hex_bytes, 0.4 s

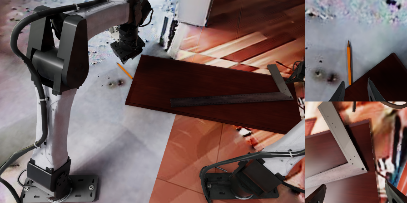R 503 542 408, -18 95 24, 89 26 -37, 90. L -88 549 540, -12 97 22, 78 -4 62, 34. Camera 617, 1 84 54, 100 -1 0

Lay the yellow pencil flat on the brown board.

7CC84490E81B7D582E0238007F880D7F07FB7FCA10
